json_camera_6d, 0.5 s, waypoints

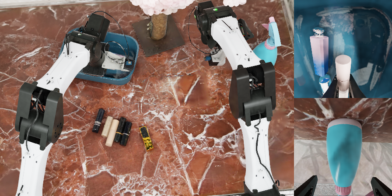R 322 -149 1192, 81 13 58, -14 -91 40, 87. L -147 -108 1272, 7 14 99, -18 98 -12, 18. Camera 1149, 0 -40 -92
{"right": {"position": [0.322, -0.149, 1.192], "rotation": [-0.575, 0.404, 0.712, -0.140, -0.905, 0.401], "gripper": 0.087}, "left": {"position": [-0.147, -0.108, 1.272], "rotation": [0.980, 0.174, -0.098, -0.185, 0.975, -0.121], "gripper": 0.018}}

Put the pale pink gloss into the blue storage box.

{"right": {"position": [0.322, -0.149, 1.192], "rotation": [-0.575, 0.404, 0.711, -0.139, -0.905, 0.402], "gripper": 0.088}, "left": {"position": [-0.149, -0.113, 1.272], "rotation": [0.980, 0.170, -0.101, -0.180, 0.978, -0.102], "gripper": 0.000}}
